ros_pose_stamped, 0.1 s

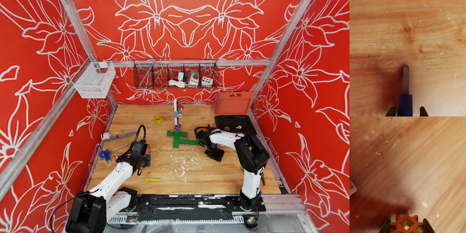R 241 -201 20, -12 -40 -91, -61 -70 39, 32. L 230 256 45, 46 -1 -89, -5 -100 -1, 27. Camera -138 59 881, 65 1 -76, 0 -100 -1
right_pose: {position: {x: 0.2406, y: -0.2015, z: 0.0201}, orientation: {x: 0.921, y: -0.328, z: 0.009, w: 0.212}}
right_gripper: {position: 0.0319}
left_pose: {position: {x: 0.2303, y: 0.2556, z: 0.0445}, orientation: {x: 0.971, y: -0.023, z: 0.236, w: 0.001}}
left_gripper: {position: 0.0269}

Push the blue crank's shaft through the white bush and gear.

right_gripper: {position: 0.0000}
left_pose: {position: {x: 0.2372, y: 0.2567, z: 0.0383}, orientation: {x: 0.969, y: -0.024, z: 0.245, w: 0.001}}
left_gripper: {position: 0.0271}
